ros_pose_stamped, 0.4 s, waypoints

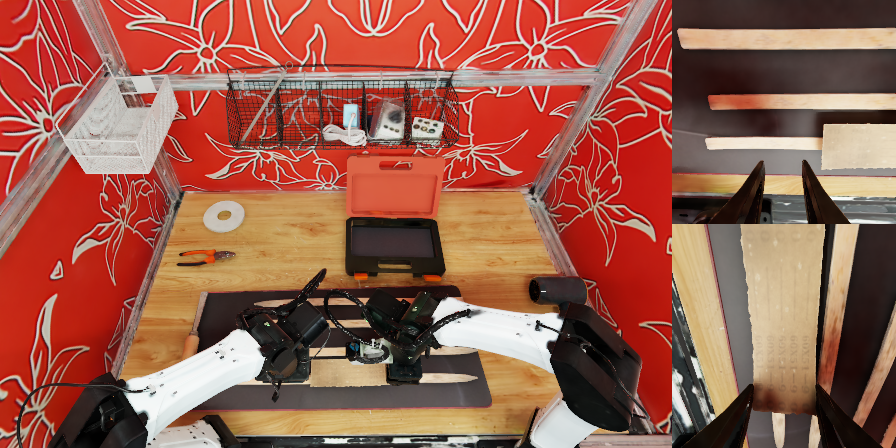R 168 -51 51, 0 11 -99, 100 -3 -1, 58. L 160 179 65, 19 3 -98, 1 -100 -2, 37. Camera -124 69 875, 65 0 -76, -1 -100 -1
right_pose: {position: {x: 0.1676, y: -0.0509, z: 0.0508}, orientation: {x: -0.715, y: -0.697, z: -0.036, w: 0.039}}
right_gripper: {position: 0.0577}
left_pose: {position: {x: 0.1601, y: 0.1794, z: 0.0648}, orientation: {x: -0.995, y: -0.003, z: -0.096, w: 0.012}}
left_gripper: {position: 0.0368}

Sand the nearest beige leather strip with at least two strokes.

right_pose: {position: {x: 0.1645, y: -0.0429, z: 0.0554}, orientation: {x: -0.708, y: -0.703, z: -0.048, w: 0.049}}
right_gripper: {position: 0.0422}
left_pose: {position: {x: 0.1602, y: 0.1794, z: 0.0649}, orientation: {x: -0.995, y: -0.003, z: -0.096, w: 0.012}}
left_gripper: {position: 0.0370}
